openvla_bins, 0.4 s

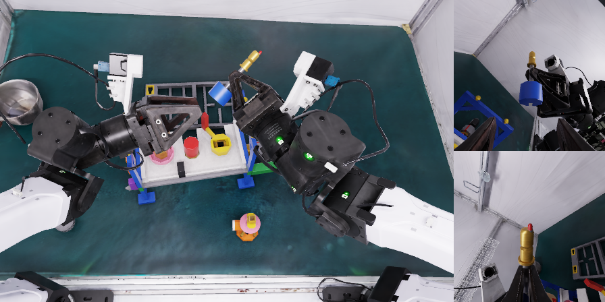R 17 -109 515, -51 -79 35, 38 16 91, 7. L -56 -67 527, 93 -36 5, 18 33 -93, 62. Camera 724, 5 -44 -90

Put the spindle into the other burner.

128 128 129 127 130 128 0 140 121 128 128 129 128 172
